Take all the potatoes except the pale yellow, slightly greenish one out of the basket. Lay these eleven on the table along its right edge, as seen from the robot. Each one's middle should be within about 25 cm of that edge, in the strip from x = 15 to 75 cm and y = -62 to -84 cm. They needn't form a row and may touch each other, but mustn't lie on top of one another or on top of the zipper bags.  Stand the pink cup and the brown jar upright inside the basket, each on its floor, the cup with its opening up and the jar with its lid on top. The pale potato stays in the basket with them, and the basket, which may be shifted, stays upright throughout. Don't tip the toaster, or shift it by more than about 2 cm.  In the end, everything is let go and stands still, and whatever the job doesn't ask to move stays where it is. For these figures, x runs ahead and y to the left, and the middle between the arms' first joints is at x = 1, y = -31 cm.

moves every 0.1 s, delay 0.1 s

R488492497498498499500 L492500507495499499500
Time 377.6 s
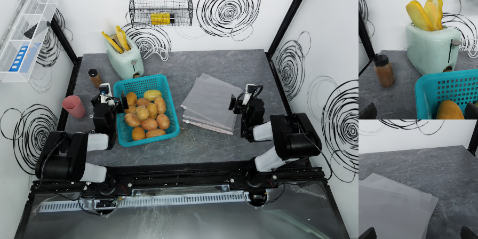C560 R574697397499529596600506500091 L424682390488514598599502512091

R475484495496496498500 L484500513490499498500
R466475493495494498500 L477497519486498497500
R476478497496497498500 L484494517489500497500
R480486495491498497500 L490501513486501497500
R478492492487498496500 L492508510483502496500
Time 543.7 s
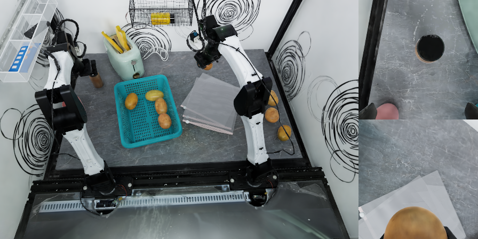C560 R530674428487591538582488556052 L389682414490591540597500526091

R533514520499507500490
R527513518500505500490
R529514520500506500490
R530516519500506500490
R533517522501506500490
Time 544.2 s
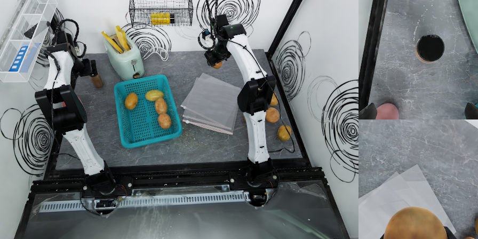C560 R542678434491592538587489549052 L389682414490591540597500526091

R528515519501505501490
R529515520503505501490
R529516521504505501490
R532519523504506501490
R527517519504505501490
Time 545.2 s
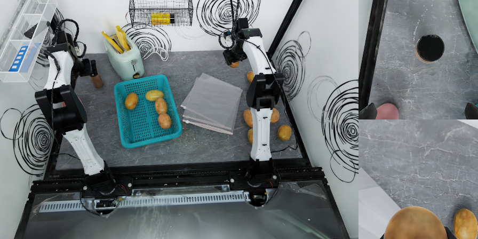C560 R568690446498591541594487532052 L389682414490591540597500526091

R527527518502503501490
R529531520502503501490
R524528517501502500490
R521529516502502500490
R516526515503501500490
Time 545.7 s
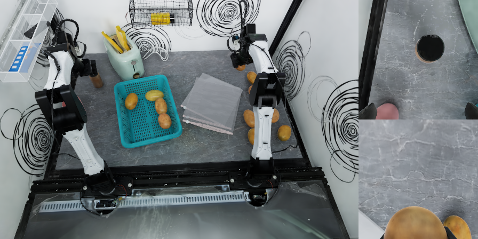C560 R579701450501592539596488526052 L389682414490591540597500526091

R513524515503501500490
R508530511
R505534506498500501490
R503530504
R501525504498499501490
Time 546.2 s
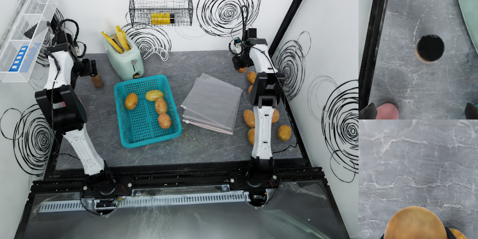C560 R582708453502592540596488525052 L389682414490591540597500526091

R501520504
R501518504
R501516505500499501490
R501516504
R501518504499499501490
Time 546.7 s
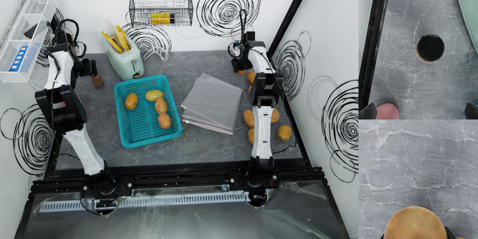C560 R582712453502592538596488525052 L389682414490591540597500526091

R501515504
R501512503
R501508502
R501505503
R501505503
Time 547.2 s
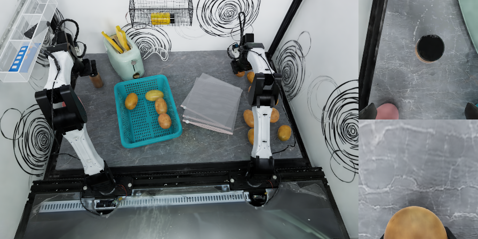C560 R582715453501593537596488525052 L389682414490591540597500526091

R501505503
R501505503
R500504502
R500502502
hold
hold
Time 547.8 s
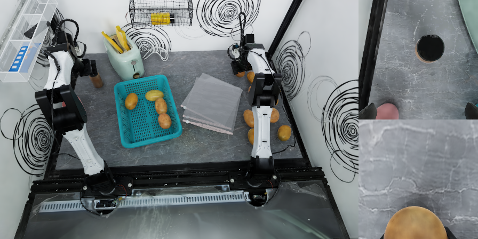C560 R582716454501593538596489526052 L389682414490591540597500526091

hold
hold
hold
R500501499499500500522
R500501499499500500522
R500501499499500500519
